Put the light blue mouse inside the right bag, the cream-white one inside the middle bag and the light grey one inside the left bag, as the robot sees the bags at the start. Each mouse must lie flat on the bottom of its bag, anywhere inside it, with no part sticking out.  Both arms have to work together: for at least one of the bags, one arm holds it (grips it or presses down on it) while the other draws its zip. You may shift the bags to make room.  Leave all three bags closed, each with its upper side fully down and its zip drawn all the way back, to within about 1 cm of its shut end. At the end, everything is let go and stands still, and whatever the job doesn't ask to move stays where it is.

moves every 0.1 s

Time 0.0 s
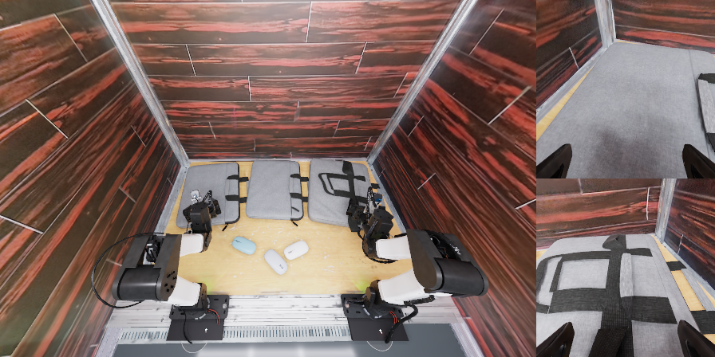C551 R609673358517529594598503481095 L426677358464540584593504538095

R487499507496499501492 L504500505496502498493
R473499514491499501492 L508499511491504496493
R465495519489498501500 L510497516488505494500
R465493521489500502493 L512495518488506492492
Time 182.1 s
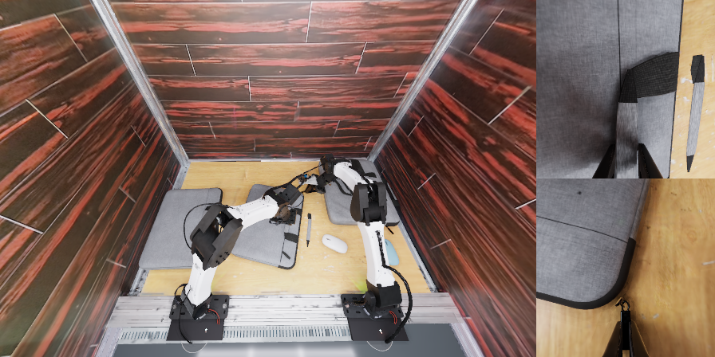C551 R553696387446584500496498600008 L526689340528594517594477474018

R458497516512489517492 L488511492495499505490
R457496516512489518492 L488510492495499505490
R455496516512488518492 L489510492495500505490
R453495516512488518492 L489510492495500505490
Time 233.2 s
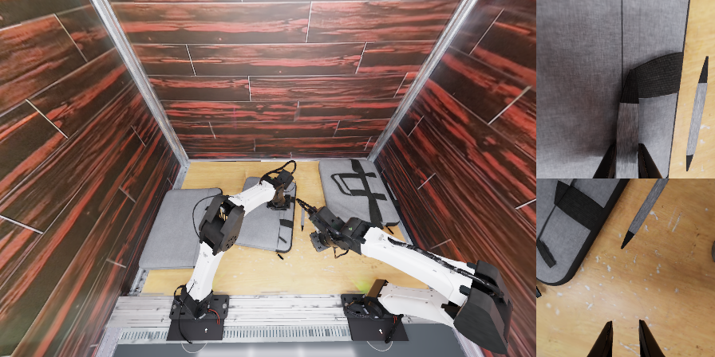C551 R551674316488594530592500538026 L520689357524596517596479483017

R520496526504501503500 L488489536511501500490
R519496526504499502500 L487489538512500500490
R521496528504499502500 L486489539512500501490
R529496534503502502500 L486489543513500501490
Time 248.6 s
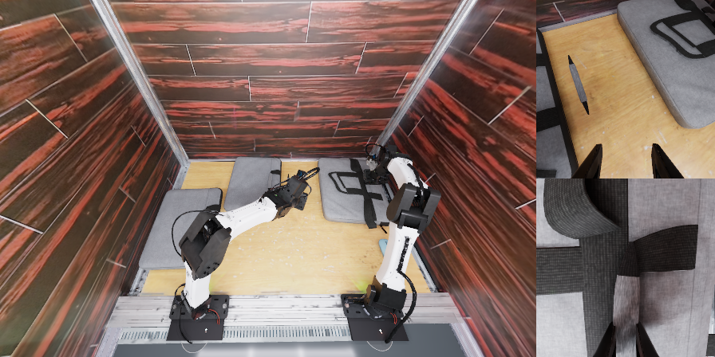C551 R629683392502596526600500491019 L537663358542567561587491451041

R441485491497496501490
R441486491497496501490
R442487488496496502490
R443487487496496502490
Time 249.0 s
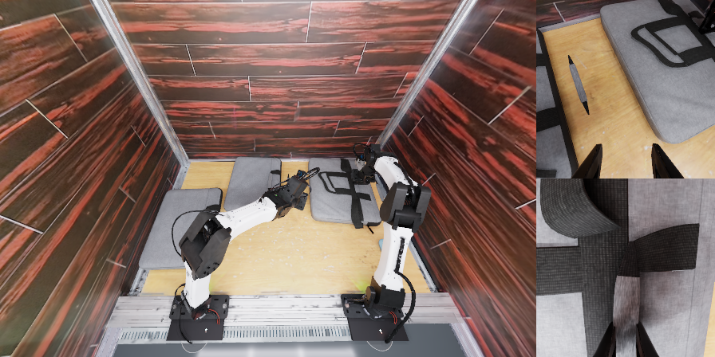C551 R614683392503597524600499491019 L537663358542567561587491451041

R443486486496495502490
R442486484495495503490
R442483479495495503490
R444480474494495503490
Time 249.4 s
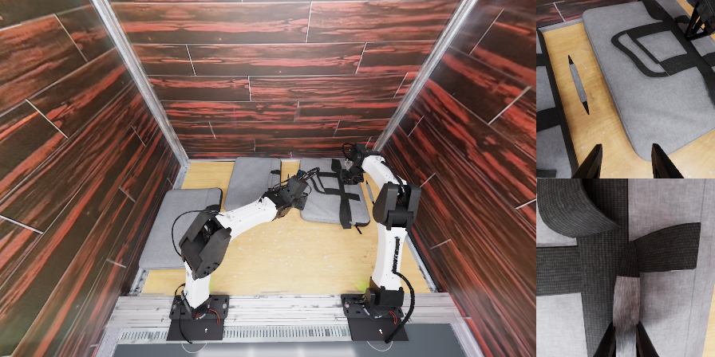C551 R602683392503598522600499490019 L537663358542567561587491451041

R450478465495500503490
R455476457496505503490
R463477450497508503490
R470477450499510503490
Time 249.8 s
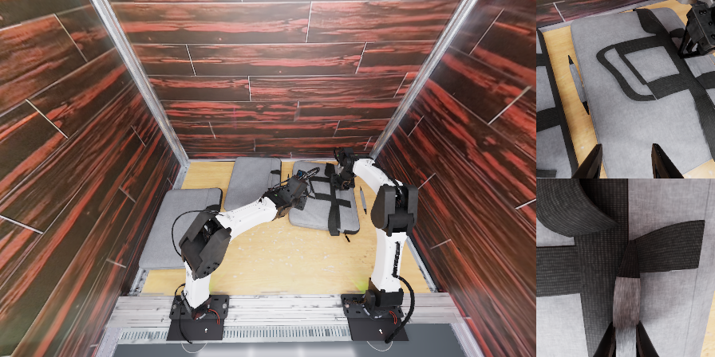C551 R589683381504599516599499484019 L537663358542567561587491451041

R477478451501511503490
R480479453502512502490
R481480455503512502490
R481480457503512502490
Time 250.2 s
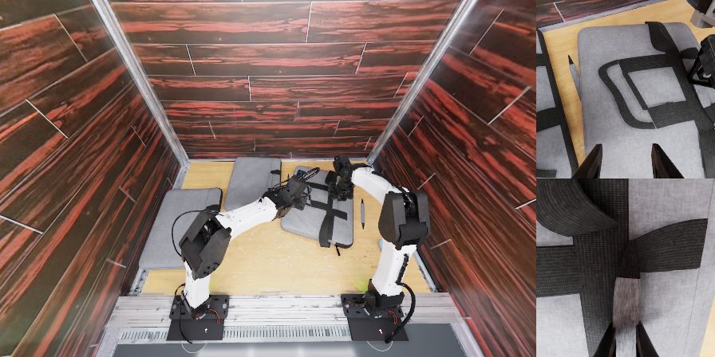C551 R583683366505599514595499470019 L537663358542567561587491451041

R482481458504512501490
R482481460504512501490
R487481471504509501490
R489483475504508501490
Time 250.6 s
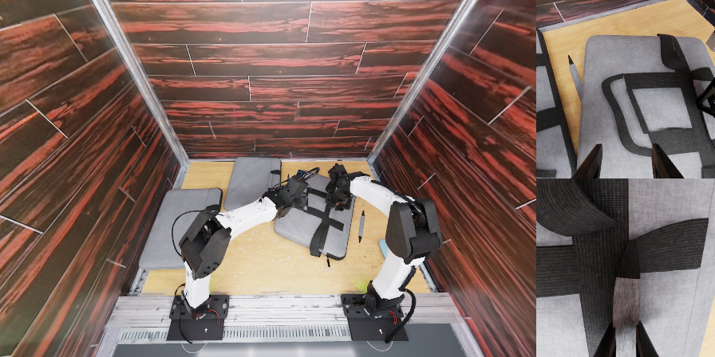C551 R579683355506599512591499458019 L537663358542567561587491451041

R491484478504507501490
R491485476504506501490
R492486479504505501490
R494489485504503501490
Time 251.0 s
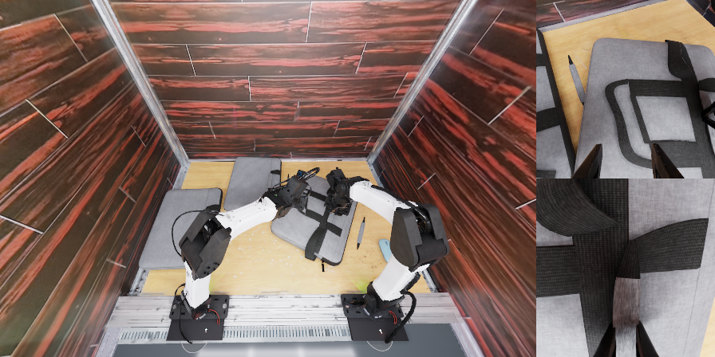C551 R577684349507599513588500452019 L537663358542567561587491451041

R496492491504501501490
R497494496504500501490
R498497498503499501490
R498500499503499501490
R499502499
R499504500
R499504500
R498503500
R498504500
R498504500
R498503500
R498503500
R498504500
R498504500
R497503500
R497503500
R498504500
R498504500
R498503500
R497503500502498500523
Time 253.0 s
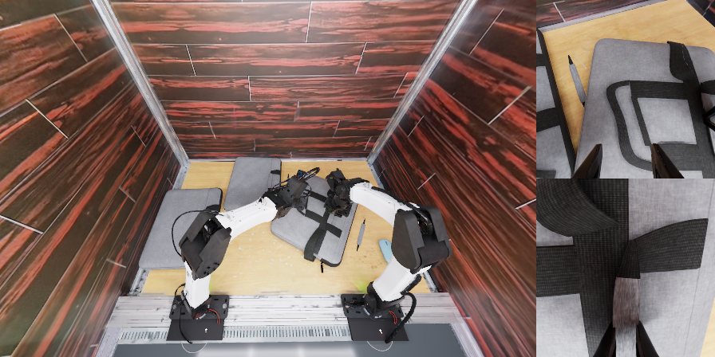C551 R577684349508599513587500451019 L537663358542567561587491451041

R498504499502498500523
R498503500502498501520
R494503502503497502500
R493503503503497503500
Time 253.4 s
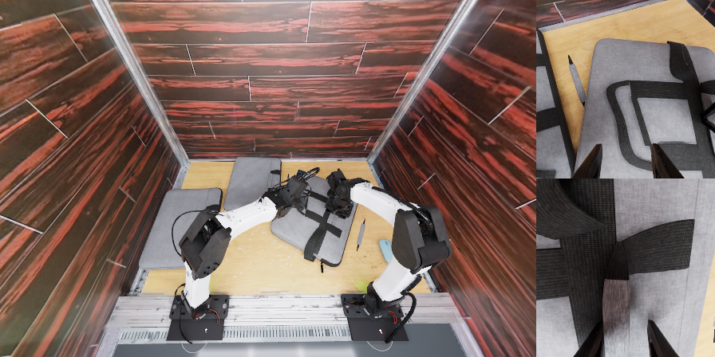C551 R578684348510599512586497449041 L537663358542567561587491451041

R493503503503497503500
R493503503503497503500
R493503503503497503500
R493503503503497503500
R494491503502498502500
R495480503501498502500
R495465502501498502500
R495451501502498502500
R496449501504498502500
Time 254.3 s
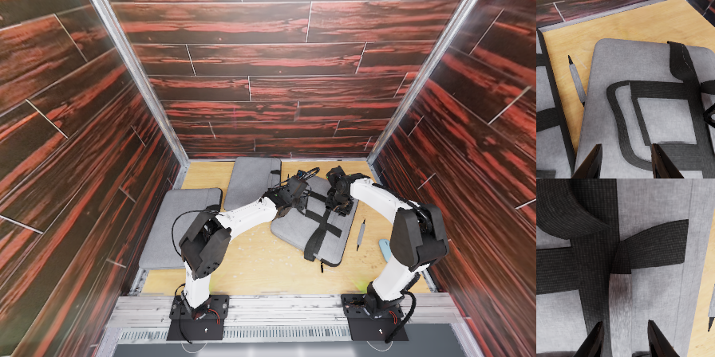C551 R578679349510599509585496448041 L537663358542567561587491451041

R492458486506494502500
R487468470506490502500
R484472462507488502500
R482476462509487502493
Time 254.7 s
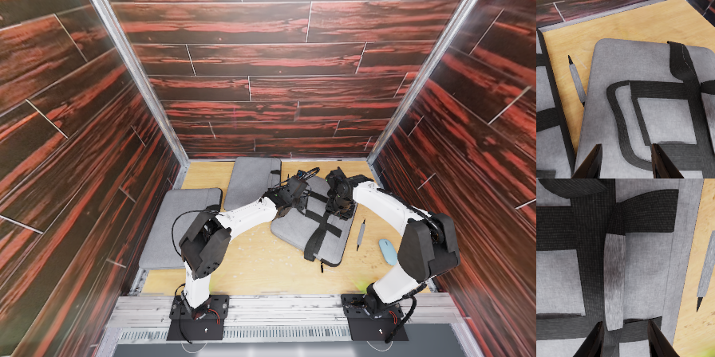C551 R575675341510599508588495452041 L537663358542567561587491451041

R482482464509487502493
R483487465510487502500
R482489467510487503500
R483489469512488503500
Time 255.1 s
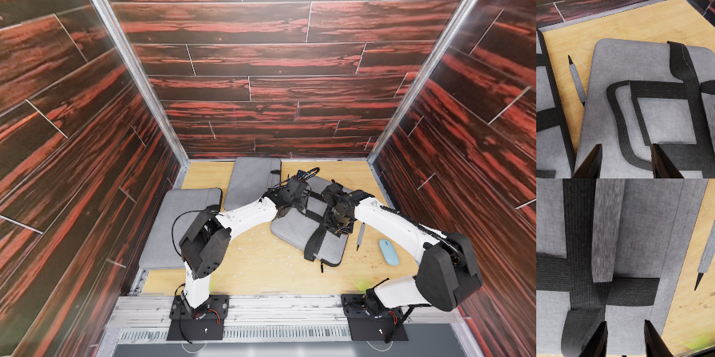C551 R570676324509599508593495464035 L537663358542567561587491451041

R483489470512488503500
R483491470512489503493 L503501499
R483492470512489504493 L506502499
R483493471512490504500 L507502499
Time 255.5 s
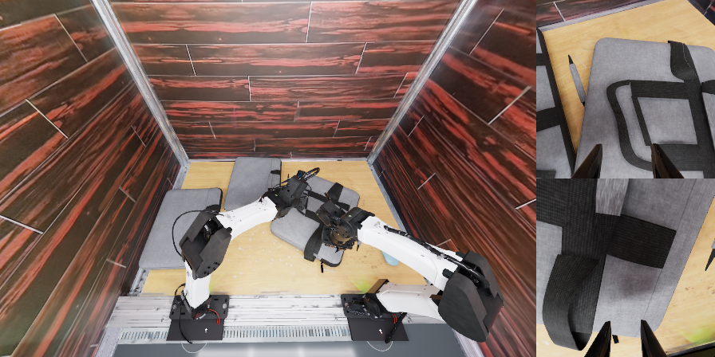C551 R565679311508599512597496476029 L537664358542567561587491451041

R483495471511490504495 L519504496
R483497472511490504495 L529504493
R484498473511491504500 L535501493
R488495484510494505500 L527497495
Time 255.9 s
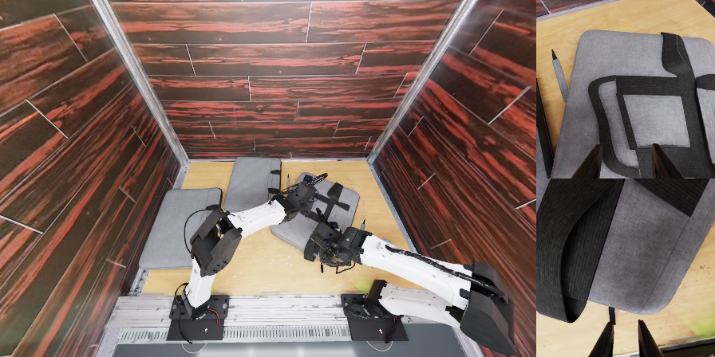C551 R561682298507599515599495488024 L545668355542568560586492450041

R490497491509497506500 L521495498501498498500
R491500496509499506500 L517494500501497498500
R491503496508499506500 L517495500501498498500
R490501497508499506500 L516498498
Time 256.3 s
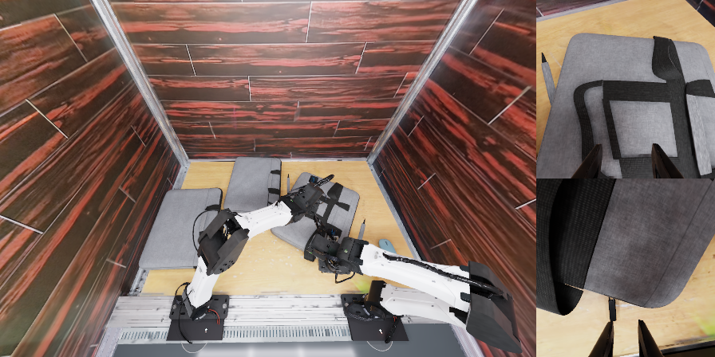C551 R560685294507598517599495488024 L550668355542567561587491451041

R490499500508499507500 L514498497
R490497501507498507500 L512497499
R491497502507498506500 L511495499
R491496502507498506500 L510495499
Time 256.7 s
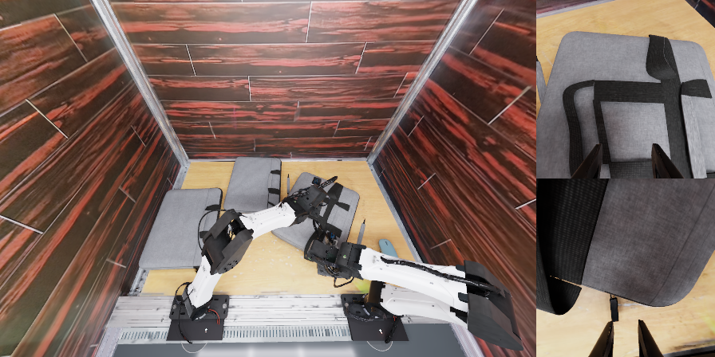C551 R559688292506598518599496487024 L553670354542567561586491451041

R491497501506497506500 L510496498
R491498501506497505500 L510496498
R492496503506497505500 L508496499
R492493505506497505500 L506495500
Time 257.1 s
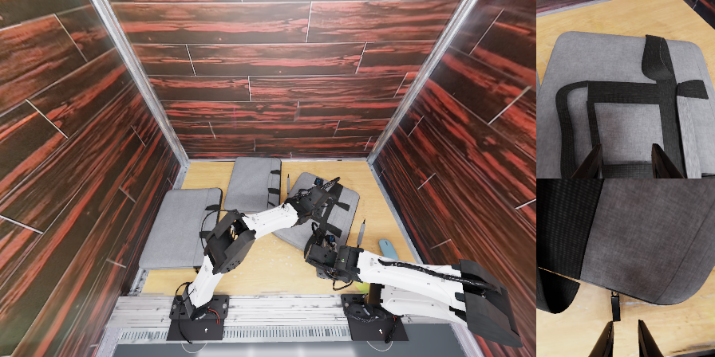C551 R559690291506598519599496487024 L555670354542567561586491451041

R493491506506497505500 L503495500
R494491506506497505500 L503495500
R494491506505497505500 L503494500
R494491506505497505500 L503495500
